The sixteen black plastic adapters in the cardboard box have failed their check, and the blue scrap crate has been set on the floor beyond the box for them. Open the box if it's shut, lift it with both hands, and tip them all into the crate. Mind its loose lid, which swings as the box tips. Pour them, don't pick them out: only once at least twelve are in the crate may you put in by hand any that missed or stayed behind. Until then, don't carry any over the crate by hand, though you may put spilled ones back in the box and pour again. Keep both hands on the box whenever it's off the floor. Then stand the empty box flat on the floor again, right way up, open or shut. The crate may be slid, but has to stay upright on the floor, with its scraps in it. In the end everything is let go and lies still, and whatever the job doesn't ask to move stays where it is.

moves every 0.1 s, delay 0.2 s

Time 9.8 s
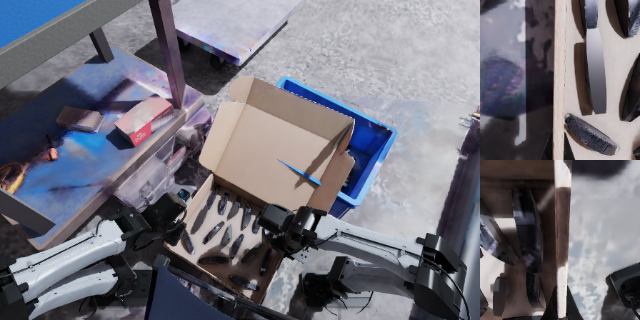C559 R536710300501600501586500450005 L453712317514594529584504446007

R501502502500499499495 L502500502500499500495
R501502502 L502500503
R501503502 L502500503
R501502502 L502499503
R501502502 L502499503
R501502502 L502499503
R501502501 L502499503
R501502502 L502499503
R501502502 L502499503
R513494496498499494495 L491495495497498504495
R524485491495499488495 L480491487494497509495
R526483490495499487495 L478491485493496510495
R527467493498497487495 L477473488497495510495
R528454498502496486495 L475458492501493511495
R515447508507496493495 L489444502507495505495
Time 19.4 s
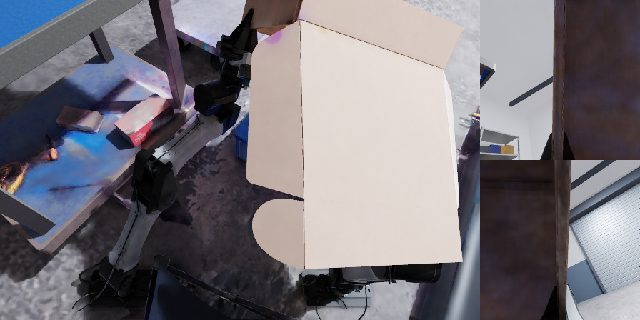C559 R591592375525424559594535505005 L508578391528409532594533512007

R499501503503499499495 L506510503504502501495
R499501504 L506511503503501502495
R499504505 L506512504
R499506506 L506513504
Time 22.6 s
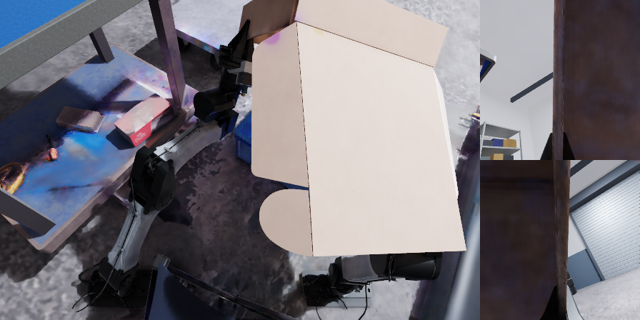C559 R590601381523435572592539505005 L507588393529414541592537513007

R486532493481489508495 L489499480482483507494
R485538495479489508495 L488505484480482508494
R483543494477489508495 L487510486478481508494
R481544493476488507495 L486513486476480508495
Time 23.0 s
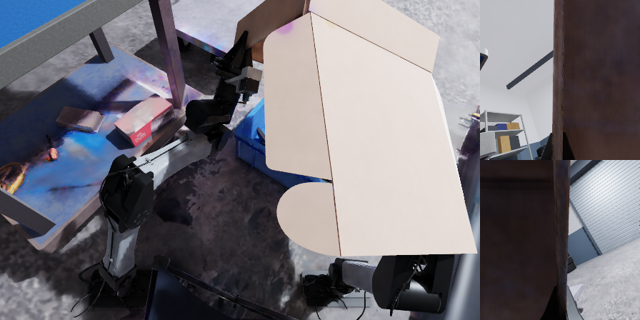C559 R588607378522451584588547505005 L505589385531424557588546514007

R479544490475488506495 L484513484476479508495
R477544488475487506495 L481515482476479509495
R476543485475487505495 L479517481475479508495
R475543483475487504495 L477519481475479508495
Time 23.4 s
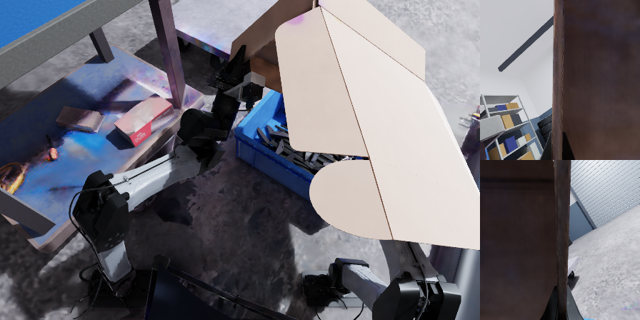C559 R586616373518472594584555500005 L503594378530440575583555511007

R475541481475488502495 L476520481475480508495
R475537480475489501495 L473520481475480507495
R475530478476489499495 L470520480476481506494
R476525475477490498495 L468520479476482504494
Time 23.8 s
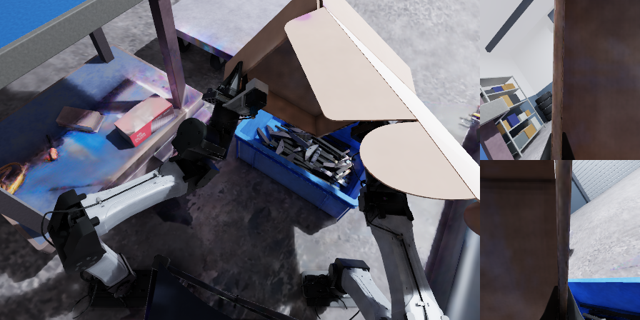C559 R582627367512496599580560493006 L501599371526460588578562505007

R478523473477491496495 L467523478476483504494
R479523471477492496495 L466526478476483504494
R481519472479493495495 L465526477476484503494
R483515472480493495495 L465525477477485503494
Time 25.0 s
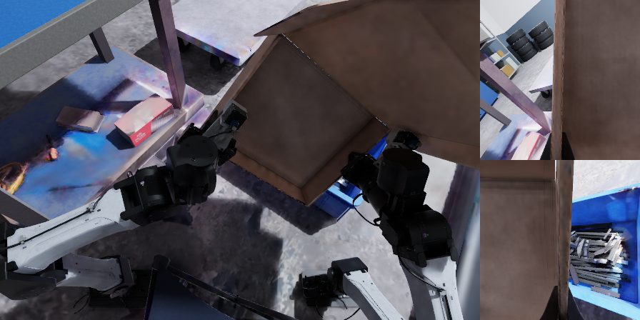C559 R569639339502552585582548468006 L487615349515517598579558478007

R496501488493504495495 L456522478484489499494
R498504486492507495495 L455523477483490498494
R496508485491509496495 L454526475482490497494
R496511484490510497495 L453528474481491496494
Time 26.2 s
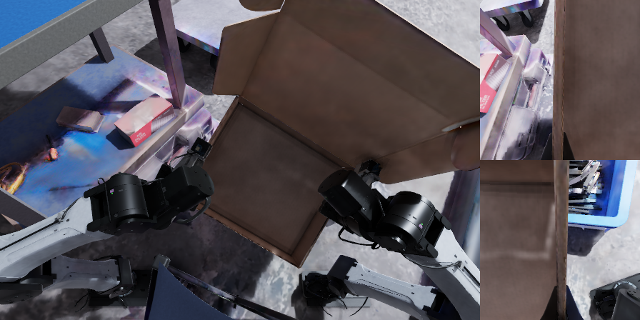C559 R556654315502586551586525455005 L472645329514566573584531455007

R462521496491500508495 L476524484489498494495
R461523496492499509495 L479524485489499494495
R459526495490499510495 L485527485488501493495
R455529495490498511495 L489528486489503493495
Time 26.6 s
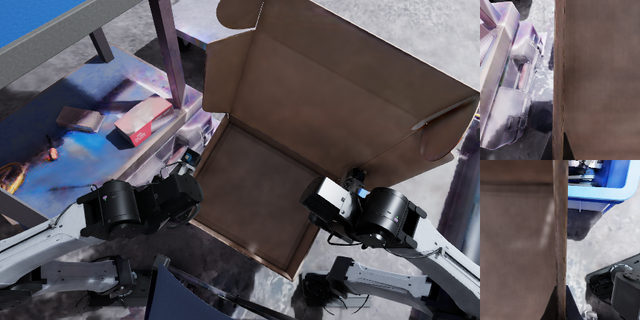C559 R550661309503593537587516453005 L466656324515577563585523452007

R454527498492497511495 L493524488491504492495
R451531501493496513495 L496524492493505492495
R449534504493496514495 L500525496494507491495
R450532506495495515495 L504521499496508491495
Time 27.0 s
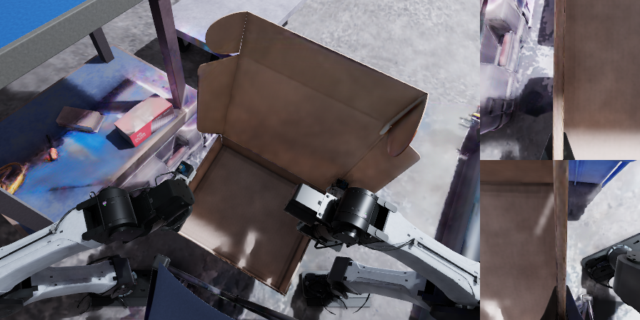C559 R546670304504598522587507451005 L462669319516585549585514449007

R450533509496495515495 L507521504498508490495
R451535512497495516495 L510521509500508490495
R451536514498494516495 L512520512502507489495
R453538517500494516495 L511520514503506490495
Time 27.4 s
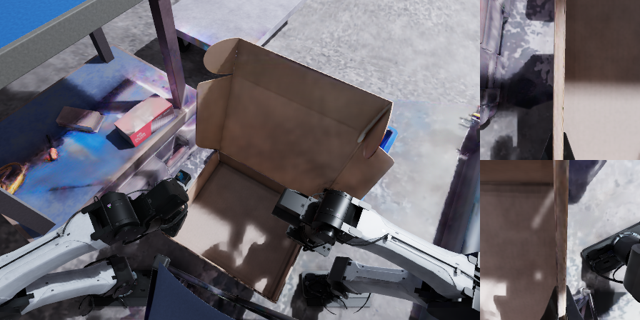C559 R542682300505599509586501449005 L459683317517591538584506446007

R455538519502494516495 L509520517505504491495
R457540520502495515495 L508521520506502492495
R463540519503495513495 L506522519506500494495
R469540518503495511495 L503523518506499496495
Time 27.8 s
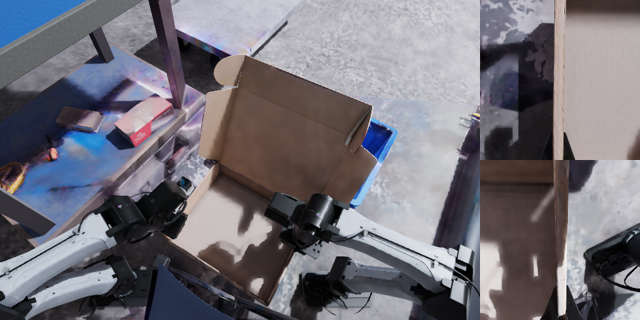C559 R540694299505600502585497448005 L457696318518593531583502445007

R472531517505495511495 L503513518508498496495
R475528517505496510495 L501510516508497497495
R479527515504496508495 L498510514507497499495
R485527511503496506495 L493513509505496501495
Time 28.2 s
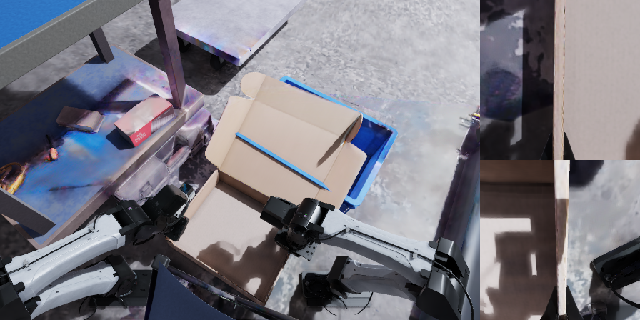C559 R540703300506600499585495448005 L456707318518594528583501444007

R491526507501496503495 L488514504503496504495
R491520506502496503495 L488507504503496504495
R491518506501497503495 L488505504503497504495
R491516506501497503535 L489502505503497504535
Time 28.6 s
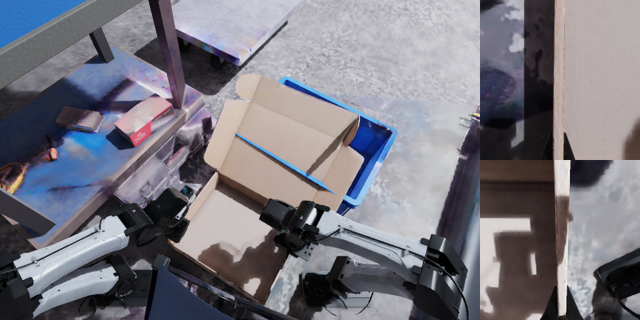C559 R539707300506600499585495448005 L456711318518594527583500444007

R491515506501497503535 L489502505503496504535
R493514505501496502524 L489500506504496504524
R500512500499495500500 L489495510507496503500
R503510498499495499500 L490494510507496503500
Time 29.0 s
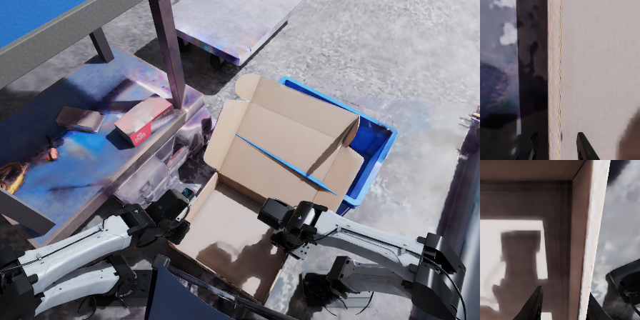C559 R536708302501600502585500447039 L456713316518596524583498444040

R503506498499496499500 L491494510506497503500
R502502498499497499500 L493496508505498503500
R513493491496498494500 L487495497499499507500
R524484484492499489500 L481492486494501510500
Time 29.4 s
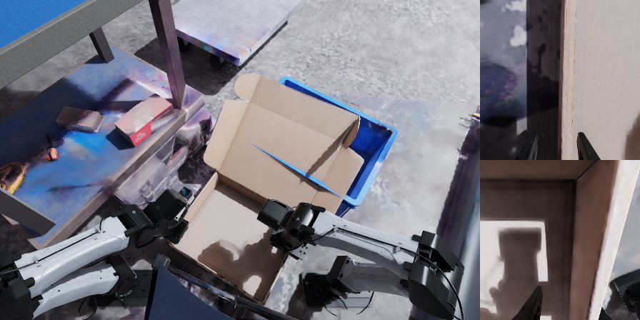C559 R536711302502600502586500449039 L454712318516595528584502446040

R525482483492500489500 L483491485493501509500
R522466483494502490500 L488475488494503506500
R520453483495504492500 L491462491495504504500
R514443483498505496500 L497449501498505501500
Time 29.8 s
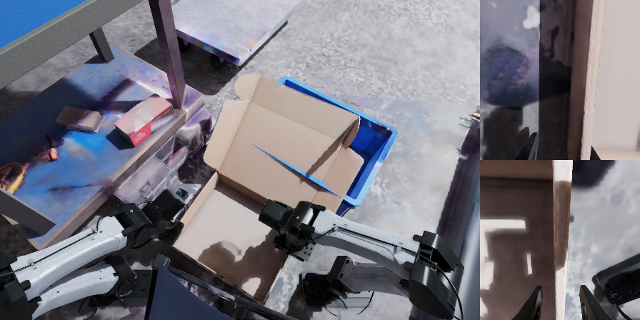C559 R541708299510599496586489450039 L449710315507597523584506447040

R511441482500505498500 L502444508500506498500
R508457483500503500500 L503458510501505497500
R506473487500502500500 L503474508500504497500
R504485490500502500500 L503488505499503498500
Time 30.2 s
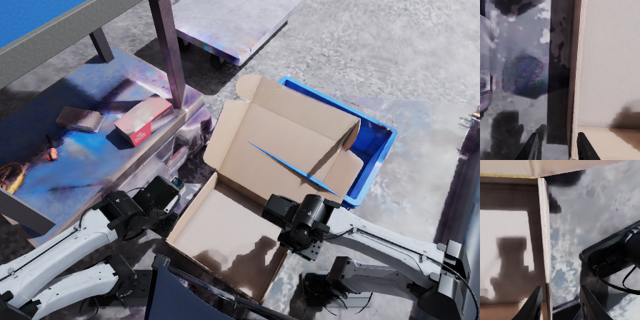C559 R541691297508600498586492449039 L449693319510596527584506446040

R501488493500501501500 L505491505500502498500
R498488495501500503500 L507489506501502496500
R497488496502500504500 L508488507502502496500
R496489496502500504500 L508488508502501496500
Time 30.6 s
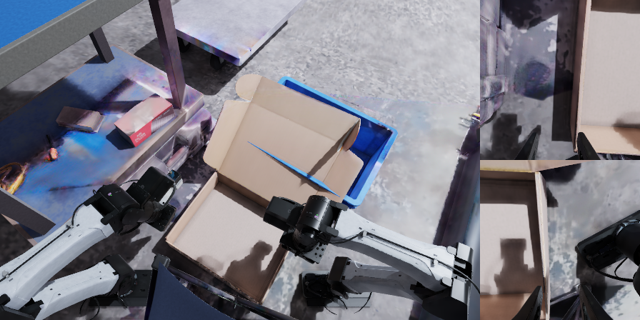C559 R541689295507600498586493449039 L448691321510596527584507447040

R495489497502500504500 L510488508502501495500
R495489498502500504500 L509488509502501495500
R496490498501501504500 L509491508501501496500
R497491499501501503500 L509492506501502496500
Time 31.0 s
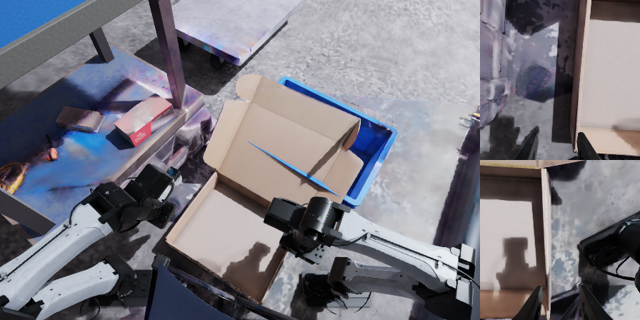C559 R540688295505600500587495451039 L448689322511595529585506448040

R498491499501501503500 L510493505501503497500
R498492498501501503500 L509493504501503496500
R498492498501501503500 L509493504501503496500
R499493498 L509493504501503496500
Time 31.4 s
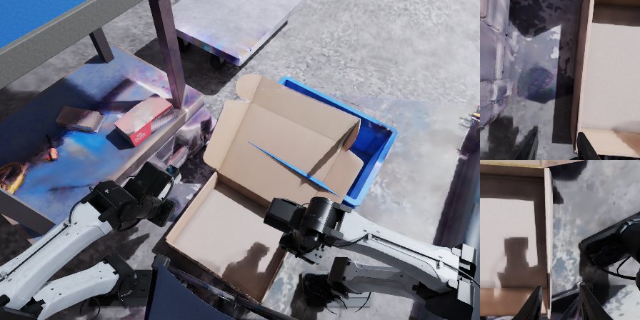C559 R540688295504600500587497451039 L448688323511595529586506449040

R500496498 L508494504501502497500
R501499498 L506497503
R502500498 L503499501
hold
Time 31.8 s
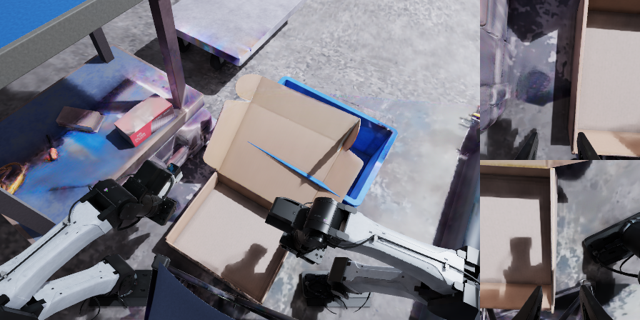C559 R539686295502600501587499450039 L450687324513595530585504448040

hold
hold
hold
hold
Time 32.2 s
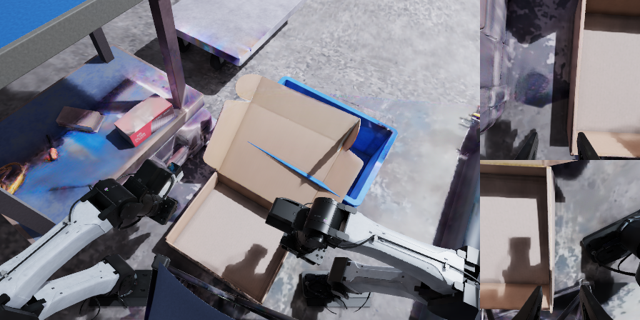C559 R540686295502600501587499450039 L450687324514594530585504447040

hold
hold
hold
hold
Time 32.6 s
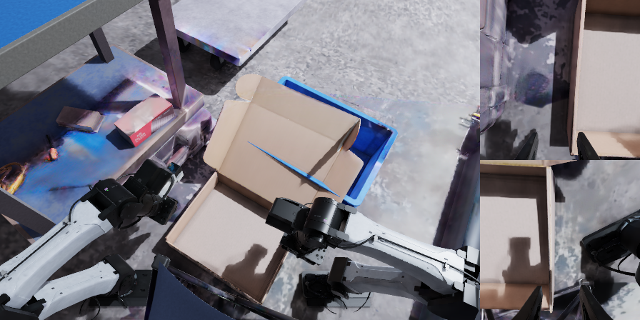C559 R540686295502600501587499450039 L450687324514594530585504447040

hold
hold
hold
hold
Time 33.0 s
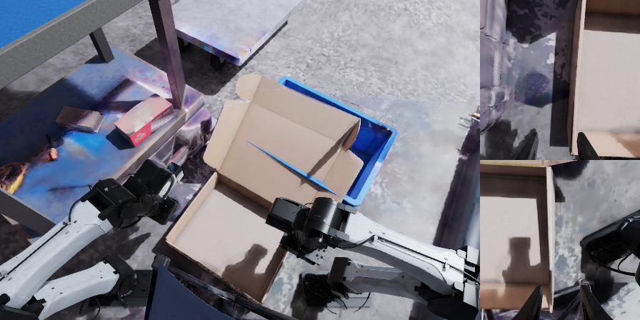C559 R540686295502600501587499450039 L450687324514594530585504447040

hold
hold
hold
hold
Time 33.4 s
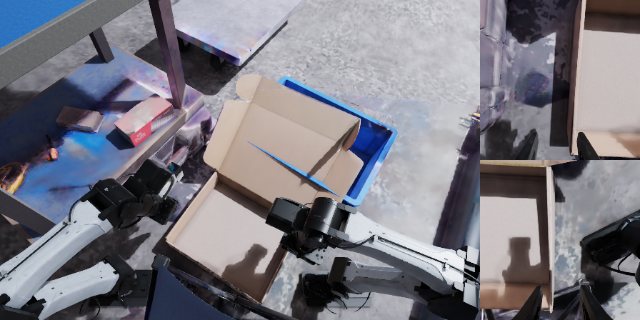C559 R540686295502600501587499450039 L450687324514594530585504447040

done
